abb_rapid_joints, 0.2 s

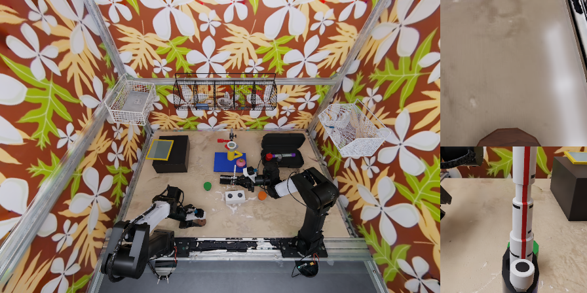R joints 24 109 36 59 -64 -14, 282 -9 109, 1 99 -10, 100 -1 0, 8. L joints -7 67 18 -40 48 89, 111 166 27, -8 -74 -67, -99 11 0, 40. Camera -125 60 896, 63 1 -78, 0 -100 -1
T_ROB_R: MoveAbsJ [24.0,109.4,36.3,59.0,-64.3,-13.5], vmax, fine, tool0;
T_ROB_R: g_MoveTo 8.0;
T_ROB_L: MoveAbsJ [-6.7,66.8,18.2,-39.9,48.5,89.0], vmax, fine, tool0;
T_ROB_L: g_MoveTo 39.8;

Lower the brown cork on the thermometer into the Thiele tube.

T_ROB_R: g_MoveTo 0.0;
T_ROB_L: MoveAbsJ [-6.5,66.0,18.7,-41.0,48.4,88.5], vmax, fine, tool0;
T_ROB_L: g_MoveTo 35.9;
